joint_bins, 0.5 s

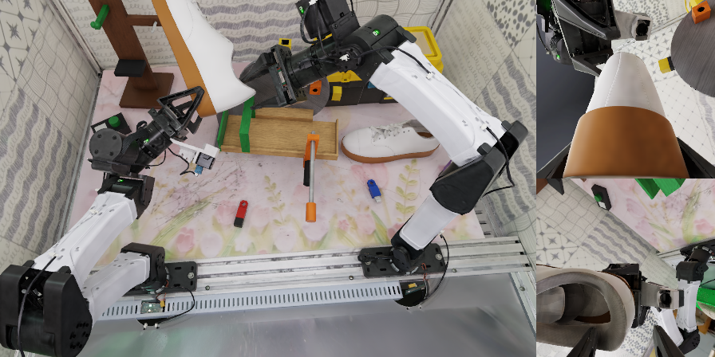R joints 40 92 107 -57 -38 110, 252 33 364, 5 85 -52, -79 -28 -55, 50. L joints -13 52 26 49 41 102, 259 137 349, 54 -79 30, 52 3 -86, 78. Camera -192 26 833, 48 -2 -88, -7 -100 -2

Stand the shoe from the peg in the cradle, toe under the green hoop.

131 136 133 127 128 127 140 128 129 128 129 128 128 105
